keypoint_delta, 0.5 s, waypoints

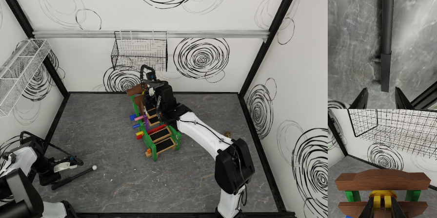R -63 594 594, -44 33 84, 88 0 47, 22. L -466 841 294, 2 100 -2, 49 -3 -87, 41. Camera 897, 1 77 64, 100 -1 0

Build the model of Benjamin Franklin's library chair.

R498502506503501502495500498 L501502499504498492500501500
